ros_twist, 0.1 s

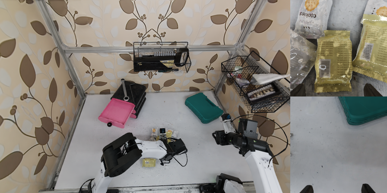R 235 -339 180, 64 5 -76, 8 -100 0, 55. L 245 -39 33, 59 1 -81, 2 -100 1, 69. Camera -127 76 870, 69 -2 -72, -4 -100 0

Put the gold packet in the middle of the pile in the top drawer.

right_twist: {linear: {x: 0.000, y: 0.000, z: 0.000}, angular: {x: 0.00, y: 0.00, z: 0.00}}
right_gripper: {position: 0.055}
left_twist: {linear: {x: 0.088, y: 0.012, z: -0.005}, angular: {x: 0.03, y: 0.02, z: 0.05}}
left_gripper: {position: 0.069}
